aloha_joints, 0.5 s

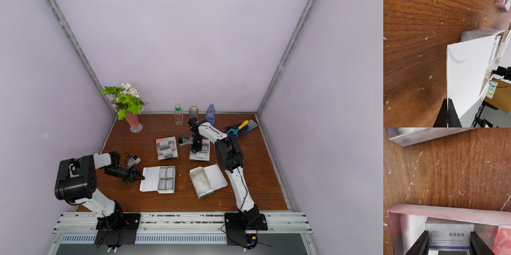R joints 29 136 112 -61 -10 -61, 409 -63 29, -1 18 -98, 100 -2 -2, 48. L joints 14 96 41 -52 48 21, 206 231 48, -1 -77 -64, 1 -64 77, 1. Camera -120 -47 889, 64 0 -77, 0 -100 0
[0.243, 1.670, 0.707, -0.901, 0.836, 0.366, 0.01, 0.510, 2.372, 1.950, -1.073, -0.176, -1.060, 0.52]

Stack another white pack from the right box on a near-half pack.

[0.243, 1.670, 0.707, -0.901, 0.836, 0.366, 0.00, 0.520, 2.269, 2.031, -1.212, -0.174, -1.059, 0.31]
